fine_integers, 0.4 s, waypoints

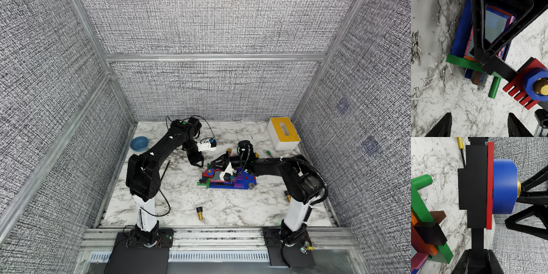R 316 15 128, 4 96 -28, 26 25 93, 18. L 310 86 164, -10 -33 -94, -94 -28 20, 54. Camera -138 52 897, 64 0 -77, 0 -100 -1
31617,1492,12792,-3612,-23855,-18092,1784,31006,8624,16442,22691,-16469,1578,5427

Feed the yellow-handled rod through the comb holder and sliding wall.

30091,539,19177,-3940,-22317,-17761,0,32315,13837,12443,29781,-6243,2598,5504
